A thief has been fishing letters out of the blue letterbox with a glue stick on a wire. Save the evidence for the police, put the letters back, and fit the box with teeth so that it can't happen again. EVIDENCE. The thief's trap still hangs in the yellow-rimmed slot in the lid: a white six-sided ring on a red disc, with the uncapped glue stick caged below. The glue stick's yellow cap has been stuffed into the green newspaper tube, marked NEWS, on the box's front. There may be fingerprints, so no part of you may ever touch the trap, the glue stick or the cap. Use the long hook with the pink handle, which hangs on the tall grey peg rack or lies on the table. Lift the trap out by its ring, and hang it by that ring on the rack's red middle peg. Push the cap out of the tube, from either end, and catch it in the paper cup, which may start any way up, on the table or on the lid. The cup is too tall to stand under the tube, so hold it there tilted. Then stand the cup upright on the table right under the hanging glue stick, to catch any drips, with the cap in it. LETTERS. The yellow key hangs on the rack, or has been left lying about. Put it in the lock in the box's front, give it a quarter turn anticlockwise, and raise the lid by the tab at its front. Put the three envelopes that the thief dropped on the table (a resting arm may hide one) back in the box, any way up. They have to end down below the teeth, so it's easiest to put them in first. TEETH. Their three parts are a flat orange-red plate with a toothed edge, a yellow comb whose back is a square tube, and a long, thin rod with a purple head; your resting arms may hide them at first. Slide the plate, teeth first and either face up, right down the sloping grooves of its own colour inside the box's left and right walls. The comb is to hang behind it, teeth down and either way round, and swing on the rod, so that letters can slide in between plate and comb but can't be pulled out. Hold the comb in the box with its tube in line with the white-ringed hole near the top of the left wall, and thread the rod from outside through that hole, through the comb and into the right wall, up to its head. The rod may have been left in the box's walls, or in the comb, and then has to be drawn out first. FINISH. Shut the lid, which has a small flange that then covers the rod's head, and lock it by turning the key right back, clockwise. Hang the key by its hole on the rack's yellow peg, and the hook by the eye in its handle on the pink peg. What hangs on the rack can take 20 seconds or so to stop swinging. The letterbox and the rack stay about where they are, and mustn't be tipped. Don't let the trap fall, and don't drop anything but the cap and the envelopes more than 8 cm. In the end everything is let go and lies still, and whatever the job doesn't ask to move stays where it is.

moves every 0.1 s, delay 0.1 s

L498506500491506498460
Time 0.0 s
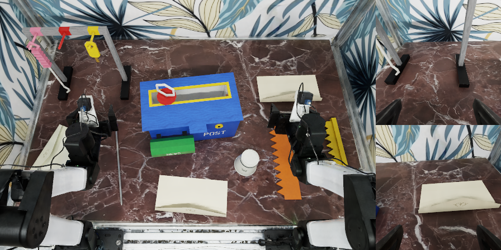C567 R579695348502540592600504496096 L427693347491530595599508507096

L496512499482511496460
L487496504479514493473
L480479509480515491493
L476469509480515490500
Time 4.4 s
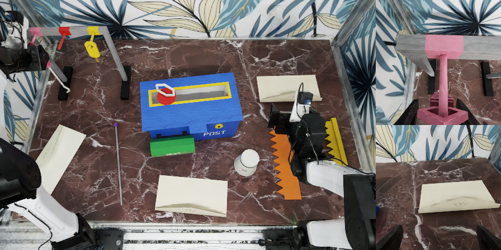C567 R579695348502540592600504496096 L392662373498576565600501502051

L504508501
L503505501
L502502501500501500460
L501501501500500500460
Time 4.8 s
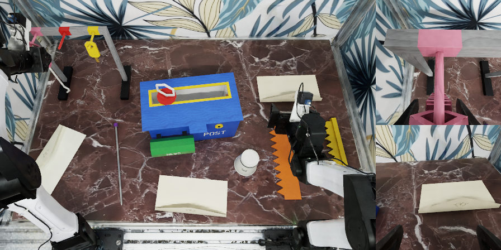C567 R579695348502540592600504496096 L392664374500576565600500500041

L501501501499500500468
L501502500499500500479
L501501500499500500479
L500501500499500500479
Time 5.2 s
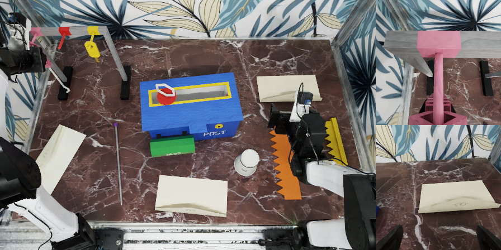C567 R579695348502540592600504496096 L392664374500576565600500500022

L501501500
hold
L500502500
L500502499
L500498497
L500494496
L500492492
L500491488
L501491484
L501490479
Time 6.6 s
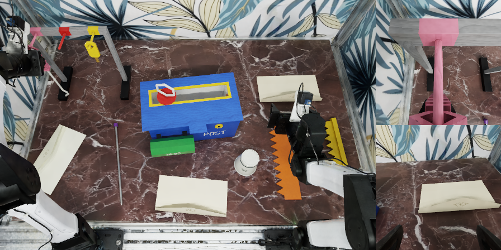C567 R579695348502540592600504496096 L392663370500577564600500500022

L501490478
L501488485
L501484491504500500490
L501482492505500501490
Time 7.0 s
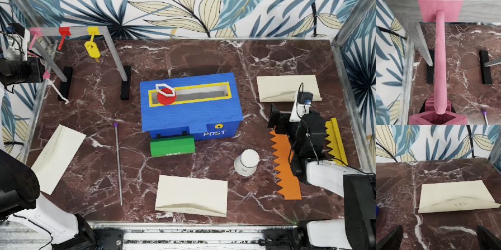C567 R579695348502540592600504496096 L392665365500579561600499500022

L501482492505500501490
L501480493505500501490
L500480496505500501490
L500486498504500501490
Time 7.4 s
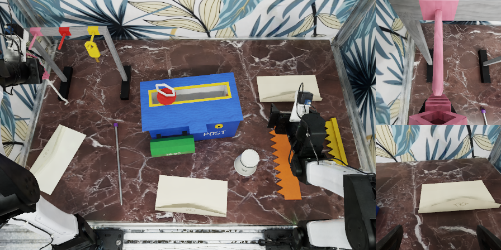C567 R579695348502540592600504496096 L393663363500578563600499500022

L500495500
hold
L499502502
L499502502
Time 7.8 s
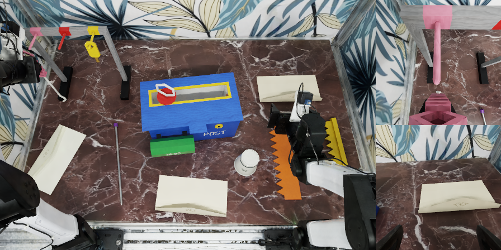C567 R579695348502540592600504496096 L393660363500576564600500500022

L499502502
L499502501
L499502501
L499502501
hold
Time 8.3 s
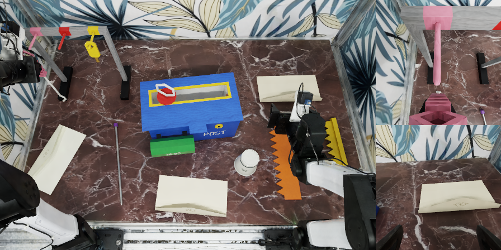C567 R579695348502540592600504496096 L393660363500576565600500500022

L499502500
L499502500
L500502500
L500502500
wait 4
L518493493506515504490
L536484485512530508490
L553475471518540512490
L561459465525543515490
L564455461529543517490
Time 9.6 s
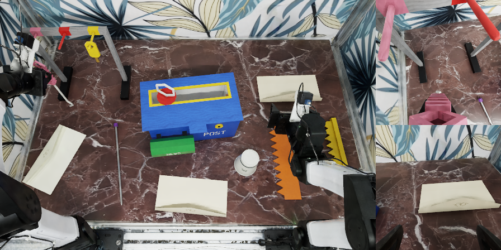C567 R579695348502540592600504496096 L402662356513573567597505476022

L566460460530543517490
L566469459529542517490
L567475458529542517490
L566479456529541517490
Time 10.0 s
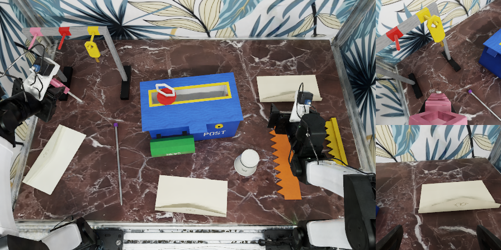C567 R579695348502540592600504496096 L420653341531557577579530446022

L563479455530540517490
L560482453531539517490
L558485452532538516490
L554490451532537516490
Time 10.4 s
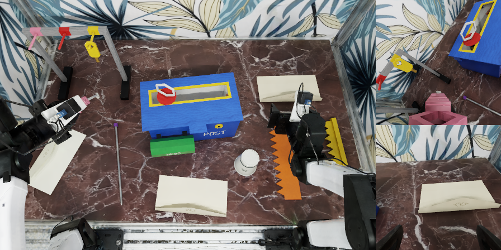C567 R579695348502540592600504496096 L437649326551542575548558435022

L552493451533536516490
L549497451535534516490
L547501449537532515490
L542510449540529512490
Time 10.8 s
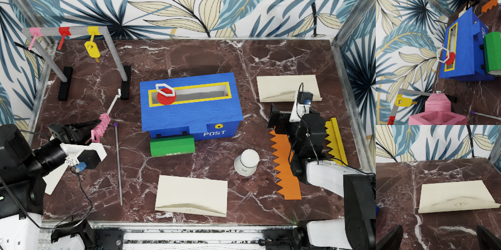C567 R579695348502540592600504496096 L452649310569528567516584448022

L539517450542527510490
L532524466536522507490
L528523482530518504490
L519517499516511502490
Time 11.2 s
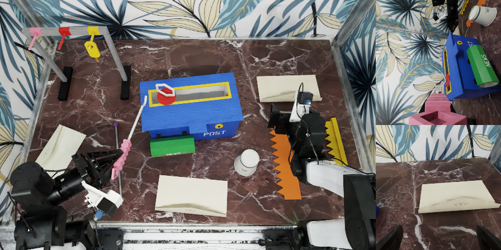C567 R579695348502540592600504496096 L463660296583513554498598480022

L514510507506506500490
L507498509503502500490
L503498508
L500497504
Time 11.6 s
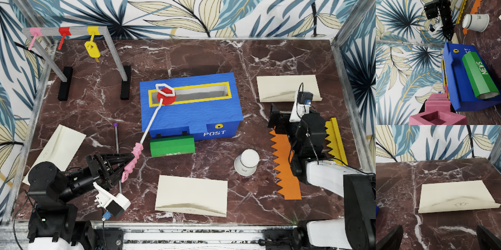C567 R579695348502540592600504496096 L467664296588510547496599488022

L500498502
hold
hold
hold
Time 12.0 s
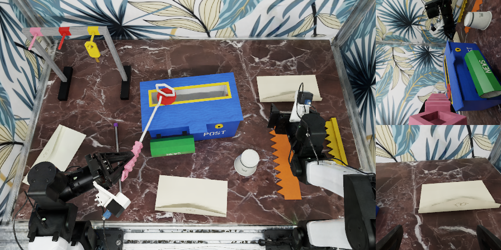C567 R579695348502540592600504496096 L467664297587509548496599490022

hold
hold
hold
L502499506500499500490
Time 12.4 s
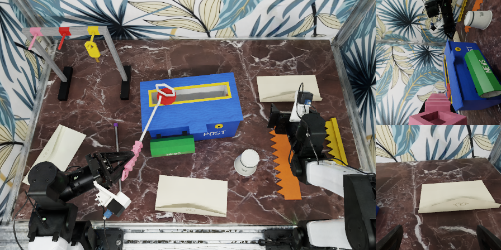C567 R579695348502540592600504496096 L467664297587509549496599489022

L503498511503499500490
L504498515503499500490
L503497516504499500490
L503496516504499500490
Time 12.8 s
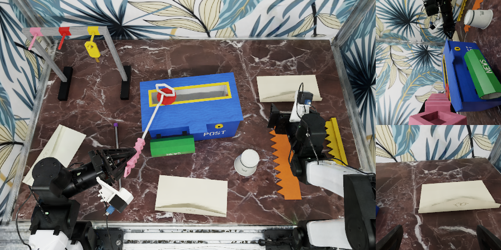C567 R579695348502540592600504496096 L469665300587510548496599487022

L503494515505500500490
L504492515505500500490
L504490515506500500490
L504490514505500500490
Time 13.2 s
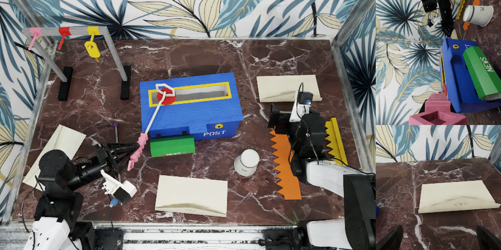C567 R579695348502540592600504496096 L470667304587511548496599485022

L504489514505500500490
L503488510505500500490
L502489507504500500490
L500487504
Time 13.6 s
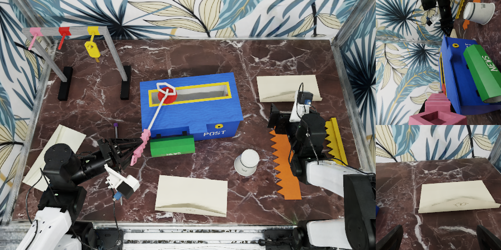C567 R579695348502540592600504496096 L471668307587512547495599484022

L500485503
L500482503
L500481502
L500481501
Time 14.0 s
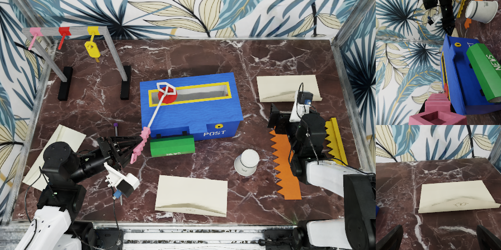C567 R579695348502540592600504496096 L471666308587511548495599486022

L500481500
L500481500
L500481500
L500484500
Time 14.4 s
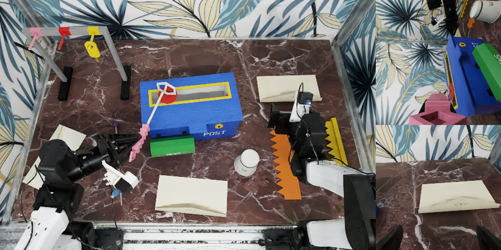C567 R579695348502540592600504496096 L471662308587511548495599487022

L500486500
L500484500499500500490
L500480500498500500490
L500470500
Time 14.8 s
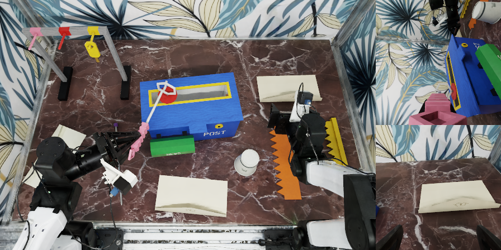C567 R579695348502540592600504496096 L471658308587511548495599485022

L500466499
L500462498
L500459498
L500458498
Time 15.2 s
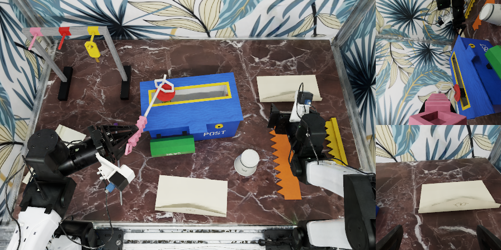C567 R579695348502540592600504496096 L471650309587512548496598483022

L500458497
L500459497
L500460498
L500464498502501500490
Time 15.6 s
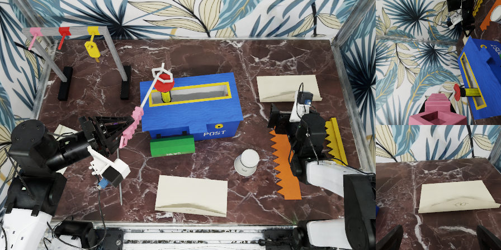C567 R579695348502540592600504496096 L471637309587512548496599484022

L500467498
L500474497503501500490
L500477498504501500490
L500483497504501500490
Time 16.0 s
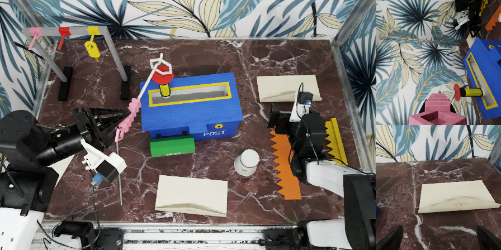C567 R579695348502540592600504496096 L471629309587511548496599484022

L500487497504501500490
L500488497504501500490
L500488497504501500490
L500488497504501500490
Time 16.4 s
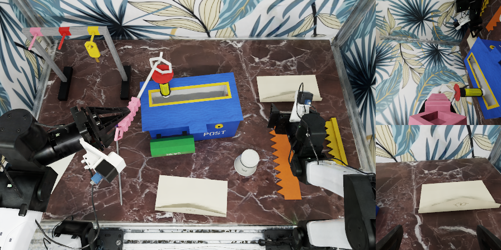C567 R579695348502540592600504496096 L471629309587511548496599484022

L500488497504501500490
L500489498504501500490
L501493498503501500490
L501497498
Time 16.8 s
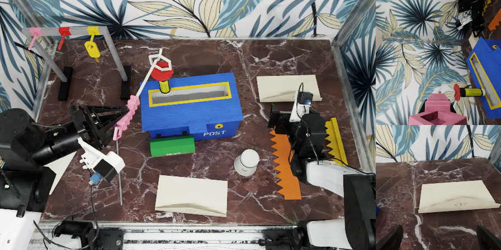C567 R579695348502540592600504496096 L471626309587510549496599486022

L501498498
L500498499
hold
hold
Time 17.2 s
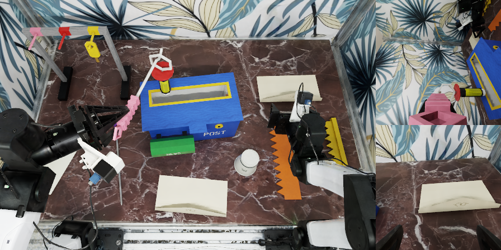C567 R579695348502540592600504496096 L471626309587510548496599486022

hold
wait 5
L499499499502501500490
L497498498
L492498498503501499490
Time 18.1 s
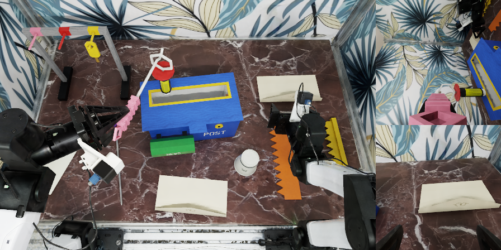C567 R579695348502540592600504496096 L472625308588509547496599488022

L485499500504500499490
L477501501504498499490
L472506500503497499490
L465513500502494499490
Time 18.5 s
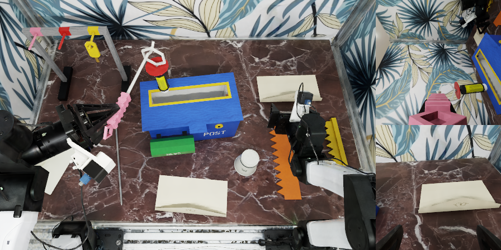C567 R579695348502540592600504496096 L465623309586505551497600495022

L460517499501492499490
L456519498501488499490
L455519497500486498490
L454521497499484498490
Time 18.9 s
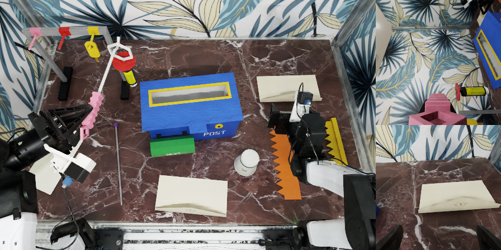C567 R579695348502540592600504496096 L451625310578503562497600500022

L454521498499483497490
L455523502499482497490
L455524505498482497490
L460523510498484497490
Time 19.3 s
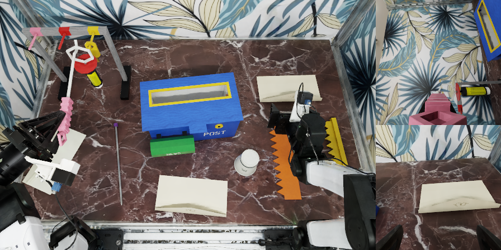C567 R579695348502540592600504496096 L436629309564501577495600504022

L462522514498486496490
L469523518498489495490
L471523521497489494490
L478519523497491495490
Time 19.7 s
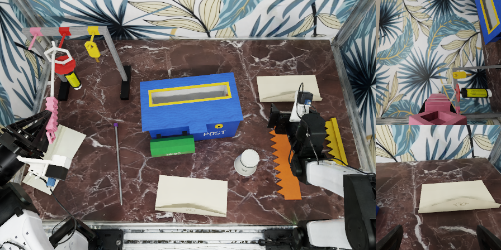C567 R579695348502540592600504496096 L427634312556500583494600504022

L485517523497492495490
L491516521497494495490
L494514517497495495490
L494513512497495496490
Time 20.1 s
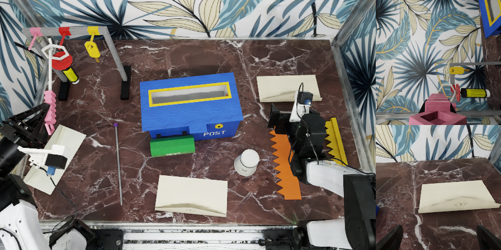C567 R579695348502540592600504496096 L424637318553500585496600503022

L494513509496496496490
L494513507496496496490
L494512506496496496490
L494511505496496496490
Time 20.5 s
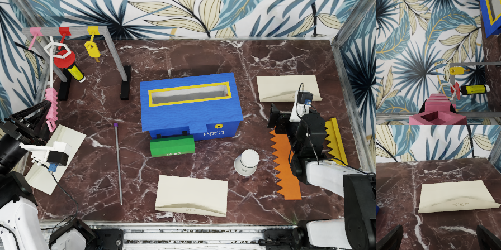C567 R579695348502540592600504496096 L424637320554499584496600503022

L494511505496496496490
L494511505496496496490
L495511504496496496490
L496510503496497496490
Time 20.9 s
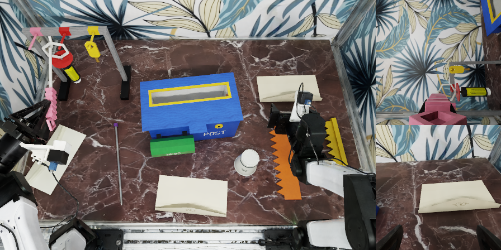C567 R579695348502540592600504496096 L424638320552499585497600502022

L498508501497499497490
L499504500
hold
hold
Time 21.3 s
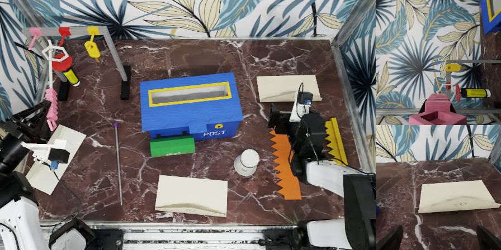C567 R579695348502540592600504496096 L423640321550501587499600500022

hold
hold
hold
hold
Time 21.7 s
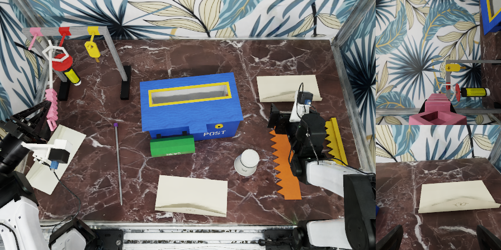C567 R579695348502540592600504496096 L423640321550501587500600500022

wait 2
L501500505501499501490
L500500511
L500501515
L499500517502497502490
L499496516504497504490
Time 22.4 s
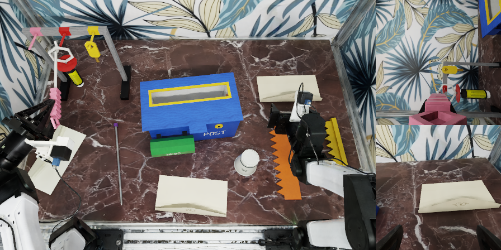C567 R579695348502540592600504496096 L424642324552502586503600496022

L499493516505497505490
L498492517505497505490
L499491517506497505490
L499489517506497504490
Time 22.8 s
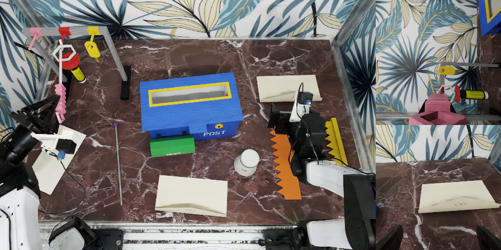C567 R579695348502540592600504496096 L425645328551503586503600495022

L500489517506498504490
L500488517506498504490
L501487517506499504490
L500489513506499505490
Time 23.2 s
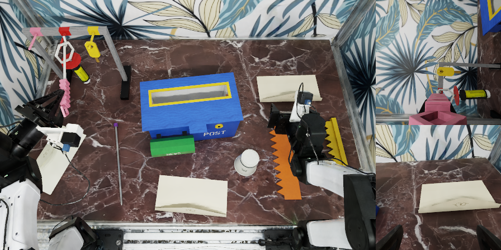C567 R579695348502540592600504496096 L426646333551503586503600495022

L500491508506499505490
L500494505506499504490
L500497504506499504490
L500501503505499504490
